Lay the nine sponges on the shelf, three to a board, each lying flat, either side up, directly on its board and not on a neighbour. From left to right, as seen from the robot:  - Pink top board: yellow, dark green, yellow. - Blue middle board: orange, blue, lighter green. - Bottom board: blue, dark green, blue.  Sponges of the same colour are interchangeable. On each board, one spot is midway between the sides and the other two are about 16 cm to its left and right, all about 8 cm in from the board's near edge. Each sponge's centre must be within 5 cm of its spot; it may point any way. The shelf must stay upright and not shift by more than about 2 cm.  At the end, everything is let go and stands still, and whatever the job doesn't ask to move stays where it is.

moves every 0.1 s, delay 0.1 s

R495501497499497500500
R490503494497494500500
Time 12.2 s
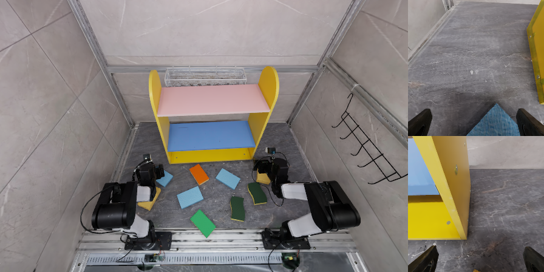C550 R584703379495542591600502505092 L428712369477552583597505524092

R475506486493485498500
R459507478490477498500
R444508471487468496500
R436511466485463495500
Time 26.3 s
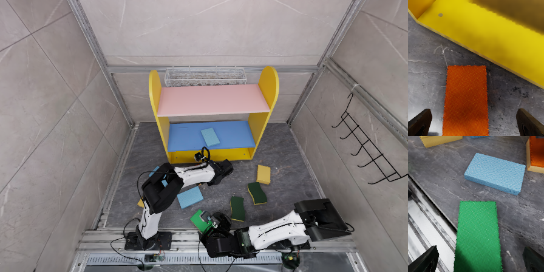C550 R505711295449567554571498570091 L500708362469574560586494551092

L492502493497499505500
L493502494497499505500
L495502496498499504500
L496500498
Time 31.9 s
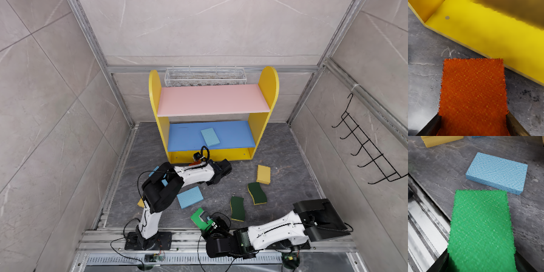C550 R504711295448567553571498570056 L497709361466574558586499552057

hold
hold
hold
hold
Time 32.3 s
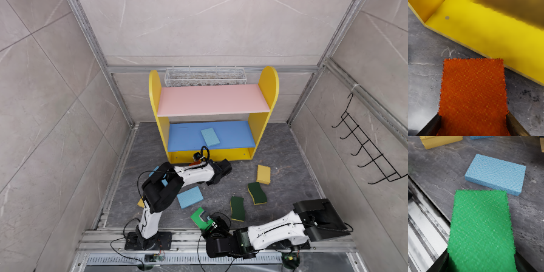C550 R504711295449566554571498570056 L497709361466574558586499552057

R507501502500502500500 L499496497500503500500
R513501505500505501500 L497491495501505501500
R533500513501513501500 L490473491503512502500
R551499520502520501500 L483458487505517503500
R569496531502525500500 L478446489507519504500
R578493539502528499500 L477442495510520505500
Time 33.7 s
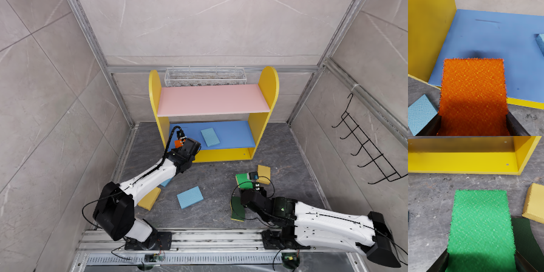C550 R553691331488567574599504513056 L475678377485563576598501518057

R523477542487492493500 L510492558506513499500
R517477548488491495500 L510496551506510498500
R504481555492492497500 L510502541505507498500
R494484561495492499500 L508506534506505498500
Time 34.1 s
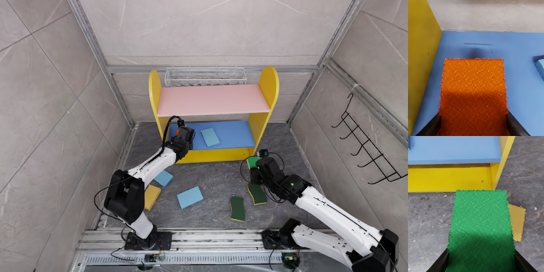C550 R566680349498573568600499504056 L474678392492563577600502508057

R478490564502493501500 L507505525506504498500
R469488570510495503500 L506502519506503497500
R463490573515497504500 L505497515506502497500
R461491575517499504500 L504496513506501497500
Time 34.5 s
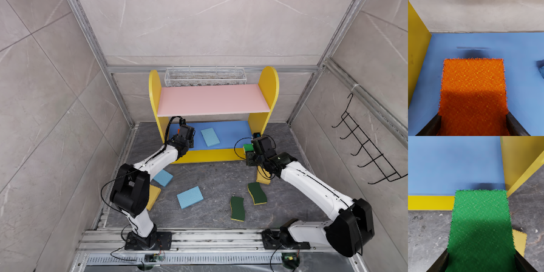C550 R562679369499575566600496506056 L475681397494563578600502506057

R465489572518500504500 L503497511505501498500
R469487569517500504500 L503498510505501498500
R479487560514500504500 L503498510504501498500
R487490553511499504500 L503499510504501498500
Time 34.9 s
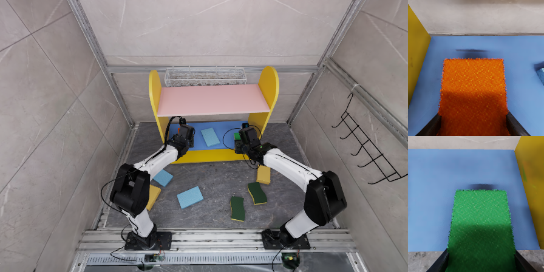C550 R552681390499568573600497504056 L475681398495562578600502505057

R493498541508499503500 L502500508504501498500
R497506533506499502500 L501498506503501498500
R497508522504498502500 L501498503
R496506516504497502500
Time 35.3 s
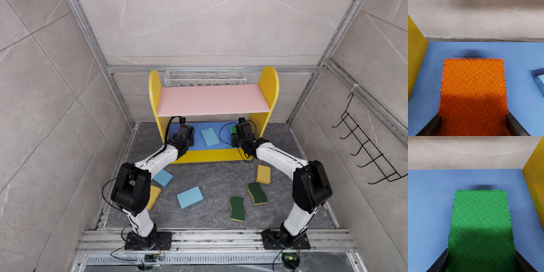C550 R550684401500564576600497503056 L476680400497559581600500505057

R496499511504497503500 L500502499
R496496509504497503500 L500503498
R497497507503497502500 L499503498
R497499507502497502500 L499502499
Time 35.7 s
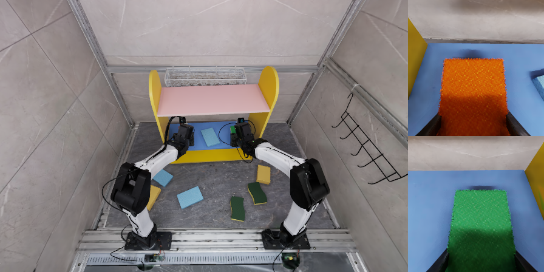C550 R550684403500563578600497503056 L476681400497559581600499504057

R497499506502497502500
R497499506502497502500
R498500505501497502500
R497500503
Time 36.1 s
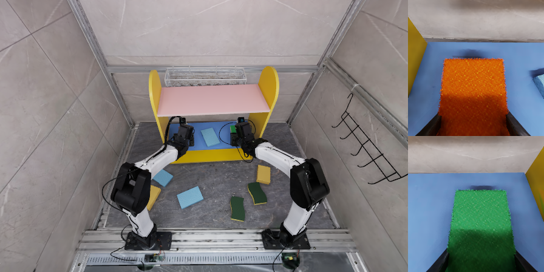C550 R549684404498562579600498504056 L476681400497559581600499504057

R498501501
R498501500
hold
hold
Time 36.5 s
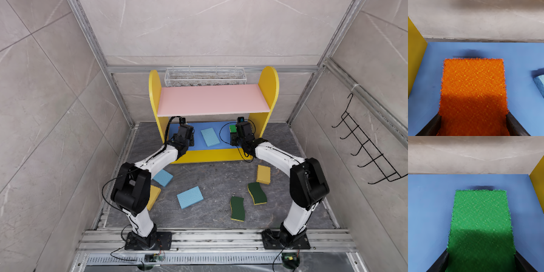C550 R549684404496562578600499506056 L476681400497559581600499504057

hold
hold
R501500500500501500536 L500500499500500501534
R501500500500501500536 L500500499500500501534
R501500500500501500519 L500500499500500500518
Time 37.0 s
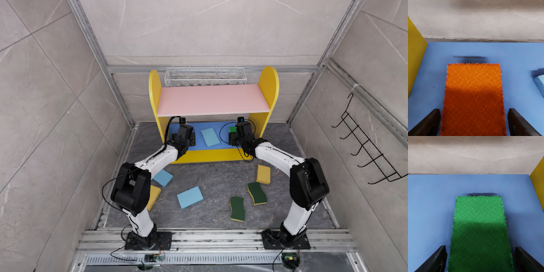C550 R549684404496562578600499506091 L476681400497559581600500504090

hold
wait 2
R501497495 L500497495
R501494490 L501494490
R503487478 L502487478
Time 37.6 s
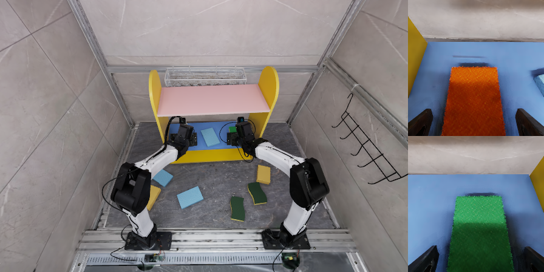C550 R549684404496562579600499506091 L476681400497560580600500504090

R505480465 L503476467
R504478459 L503470461
R502477461501499500500 L502470460503499499500
R498488464501494500500 L491486455500501499500
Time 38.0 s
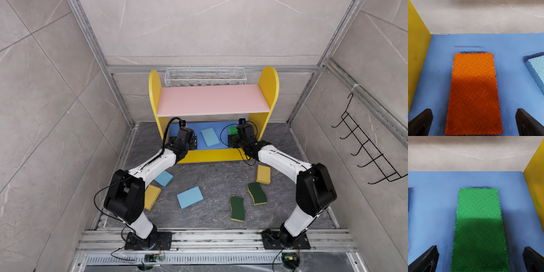C550 R549679397496561579600499506091 L477677391498560580600500502090

R494500464499489499500 L483501449496504500500
R483508461500479499500 L472513441493509500500
R472507460503470501500 L470517438491515500500
R463506460505462503500 L463523440489519500500
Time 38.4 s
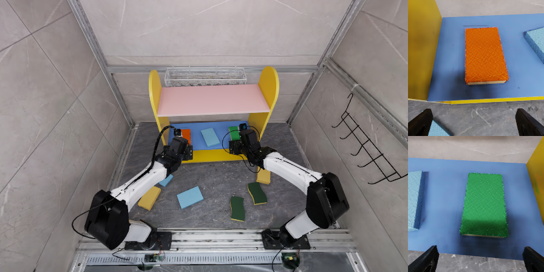C550 R548681387489562578599498516091 L470678374502563577600500498090

R457503461507457504500 L463528443486523500500
R452502463508454505500 L464533445484525501500
R451503462508453506500 L467537446482528502500
R452504460507452507500 L471540443482527502500
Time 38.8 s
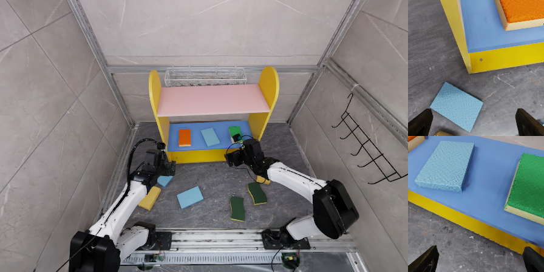C550 R537688375456561566583500555091 L449688355510574566599501484090

R453505458507452508500 L473541442483525502500
R455508457506452507500 L478539442485521501500
R457515457504453506500 L480536445488518501500
R456523452502453506500 L487529454491515500500
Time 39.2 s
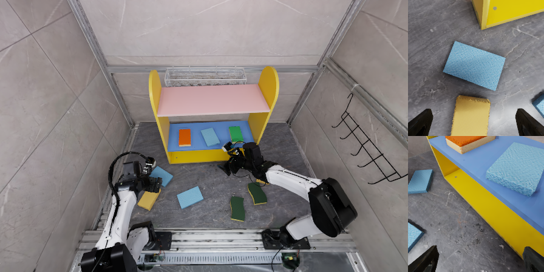C550 R526690366431555547557500582091 L436699341514584552596500474090

R453527447502453506500 L491524462493513499500
R450527443502452508500 L499515474496511498500
R445525440502451509500 L502510482498509498500
R447520443502453510500 L508505490499508497500
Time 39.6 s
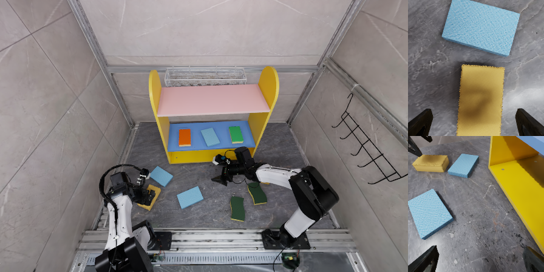C550 R513702354417554514519503598091 L430706330515588544595500468090

R450517446502456510500 L509502494500506497500
R460514451500461509500 L509500497500504496500
R469513454497467507500 L509500497500503496500
R482510461495475505500 L509500497500502495500
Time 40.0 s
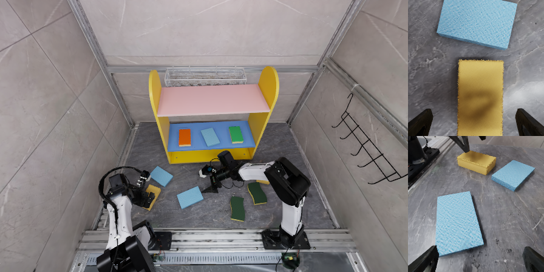C550 R496710342415549482479498598091 L429707328515589543593501464090

R491507467494481503500 L509500497500501495500
R499503473493487502500 L507500498500501496500
R502500479493491501500 L505500498
R504499481493493500500 L503500499
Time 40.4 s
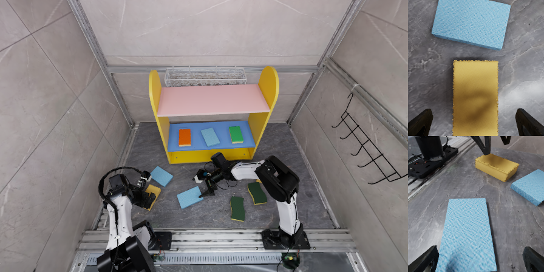C550 R492713338417547471465496594091 L431707328519588543593499463090

R504500482493494500500
R503499483492494500500
R503499483492495500500
R503500486493496500500
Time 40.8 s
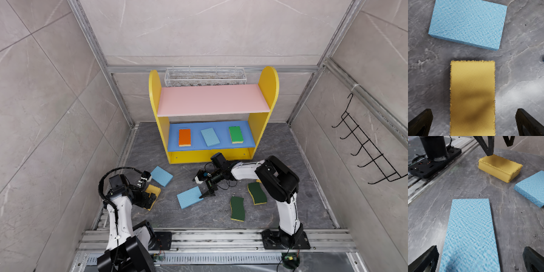C550 R492712336417546468463497593091 L432707327520588543593497462090

R502500490495497500500
R502501494497498499500
R502502497
hold
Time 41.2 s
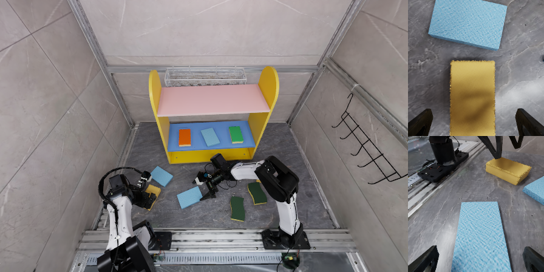C550 R493712333418544463460502591091 L432707327520588543593497462090

hold
hold
R499499502
hold
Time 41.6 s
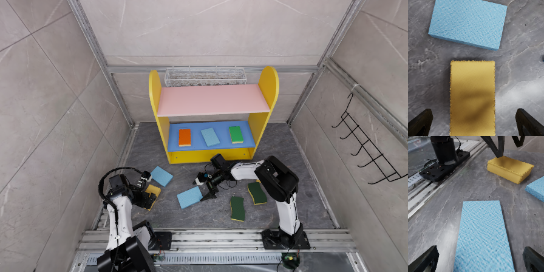C550 R493712333419545463459502591091 L432707327520588543593497462090

hold
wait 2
R500505502 L498506501
R501509503 L497513501
R500518504 L497524503
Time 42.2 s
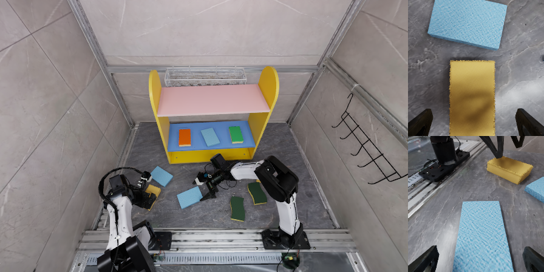C550 R493713333419545462459502591091 L432708327520588543593497462090

R499524505 L496531505
R499524505 L496529507
R498520505502501502500 L494523510504500502500
R498512505503501503500 L493513512505500503500
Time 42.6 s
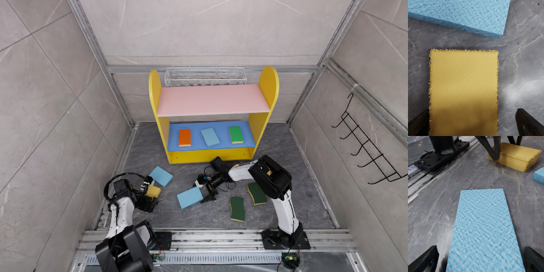C550 R493721333420546461459505591091 L433718326522589539593493463090

R499507504503501503500 L493507511505500503500
R501507502 L494503509504500503500
R503507501 L496502506502500502500
R503507500 L497503504
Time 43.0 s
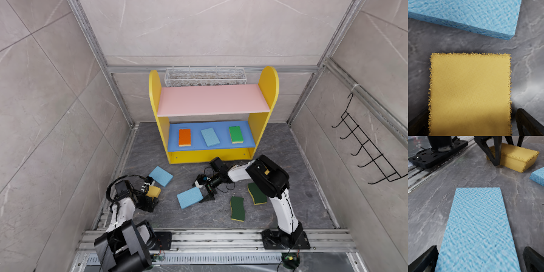C550 R492722334418544463458500591091 L432721328520588543593497463090

R504507499 L498502503
R504507499 L498502502
R504507499 L499502501
R504507499499501499476 L499502500500501501465
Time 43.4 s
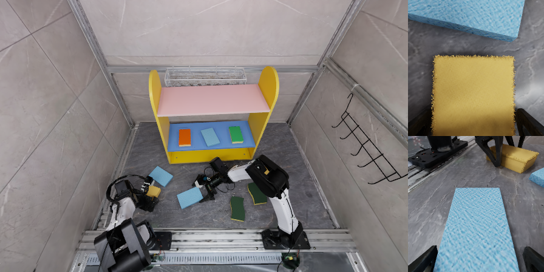C550 R491722334418544463458500591091 L431721328520588543593497463090

R504506499499501498476 L499501500500500500465
R504506500499501498487 L500501499499500500481
R503506501500502497500
R503505501
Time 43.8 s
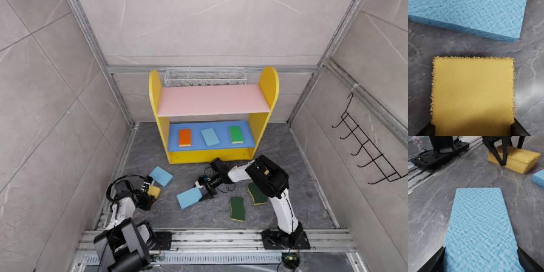C550 R492722333418543462458500591069 L431721329520588544593498462057

R503505501
R503499501 L500497499
R503493500 L500494499
R504478500 L500484498
R505464501 L499475497
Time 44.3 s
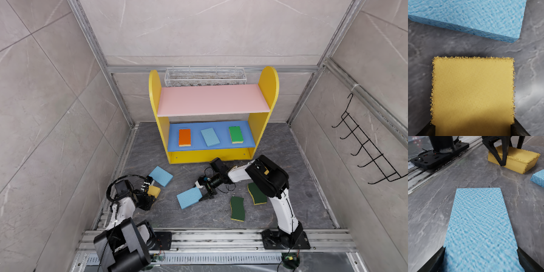C550 R492722333418543462458500591069 L431721328520588543593497462057

R505460500 L498467498
R503457502 L497464498
R500463503502499504500 L499472496
R497470504502499505500 L500479495
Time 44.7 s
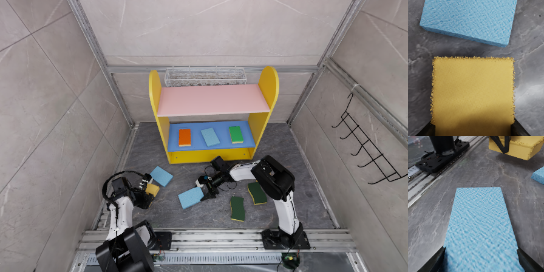C550 R494718332420547462460506591069 L431713328520588543593498463057

R495472505503498506500 L501487496
R494472505504498507500 L499489499
R493471506504498507500 L498489502
R492471506505498507500 L497489504503500502500
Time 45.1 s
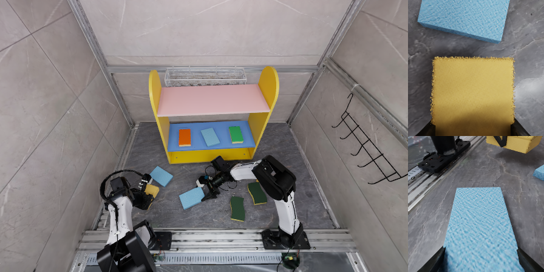C550 R495718332421548462460508591069 L432712326521589540593495463057

R493473506504499507500 L496489505504500502500
R495479503503499506500 L496489506504500502500
R498489500501499504500 L497490505503500502500
R499496499 L499494503
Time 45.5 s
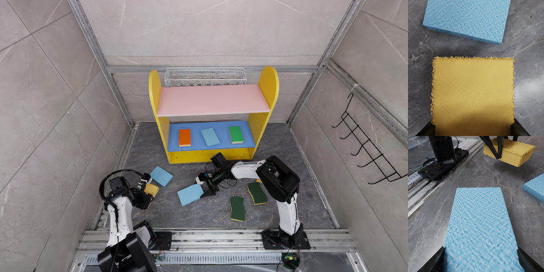C550 R494711334419546463460502592069 L431710327520588542593497463057

L500498501
hold
hold
hold
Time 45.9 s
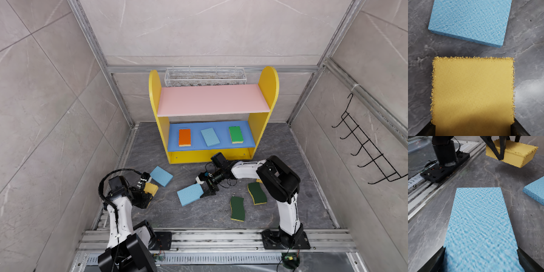C550 R494711334419545463459502591069 L431709327519588543593498463057

hold
hold
R500502499
R500502499
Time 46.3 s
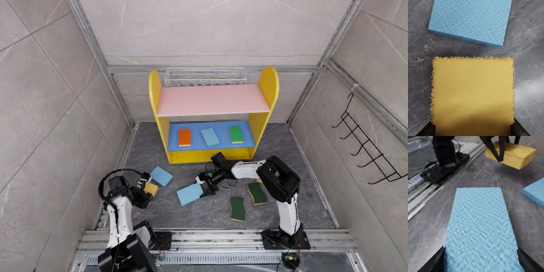C550 R493710334418544463459501591069 L431709327519588543593498463057

R506502503499503499500 L503494503502500499500
R512501507499506499500 L506487505504500498500
R528500517499516499500 L514468513508500497500
R540497526499524500500 L523452520512499495500
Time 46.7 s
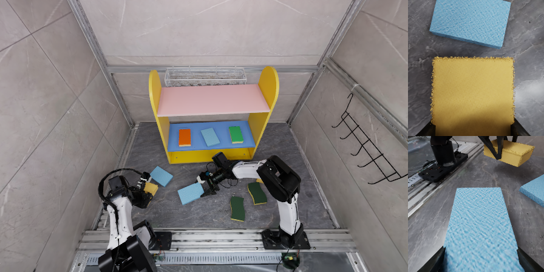C550 R496711335417544465462501592069 L431707328519588544593499463057

R549493538500533501500 L531436526516497492500
R552491550502538501500 L534431526516494490500
R551491554503541502500 L534429526515490489500
R549490555503542503500 L532428526514487489500
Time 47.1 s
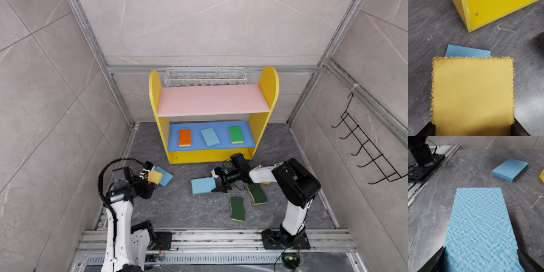C550 R515709346409542495496504600069 L443684337524576560591503460057

R542492550503542504500 L526428526513481491500
R537492547504543505500 L521426527513476492500
R532492544505544505500 L517425530513472494500
R532490543507546506500 L514424533513469495500
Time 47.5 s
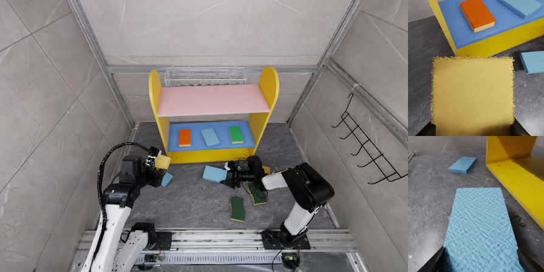C550 R527710355412541525530505595069 L455663342526565571594501465057

R533488544509548506500 L511428537512469496500
R534486544510549506500 L508428539513469497500
R534487542511549506500 L506429542515472498500
R536490541510550506500 L507428543516476499500
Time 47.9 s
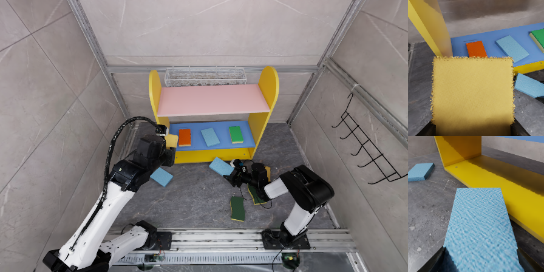C550 R535710363428538559564502577069 L466640353515558580598500482057

R539494538509550505500 L508430546517481500500
R541493537509549505500 L510433549516485500500
R540492535510546505500 L510441550515489501500
R538491535510542505500 L512447550514491501500
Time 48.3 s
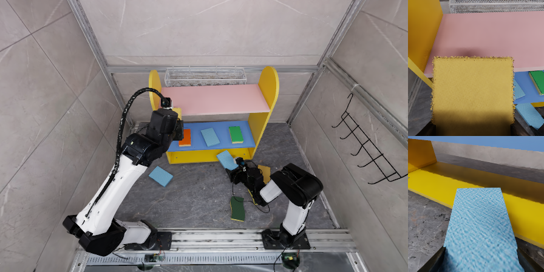C550 R542712371456534583588499547069 L473618369504545589600499496057

R532489536510536504500 L509459547511494502500
R528488535510531504500 L505467545509495503500
R520492534508523503500 L498485541506496503500
R515498533506517503500 L493497539504496503500
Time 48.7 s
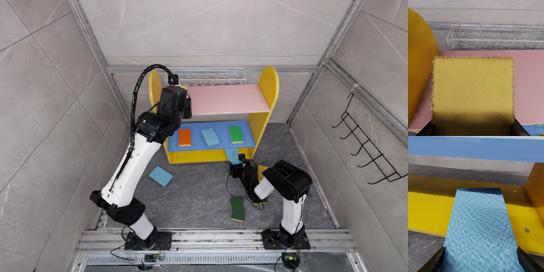C550 R548712383483528594598497519069 L479605385500535594600499500057

R512506529505512502500 L493508531502497502500
R511512526504510502500 L497509527504499500500
R510513517503508502500 L500504519505499499500
R508507511504507502500 L500502513505499499500
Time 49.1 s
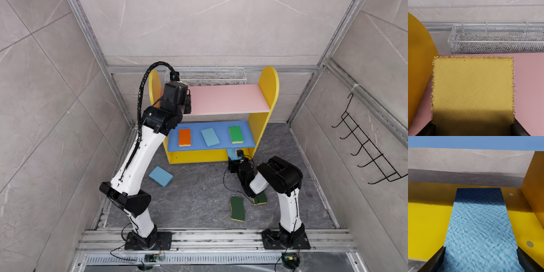C550 R548716389487528595599497514069 L477611392498538593600502502057

R507498507505506503500 L499492507507499498500
R507494506506506503500 L498490506506499498500
R507493505505506503500 L497489503506499498500
R507494505505506502500 L496489502505499499500
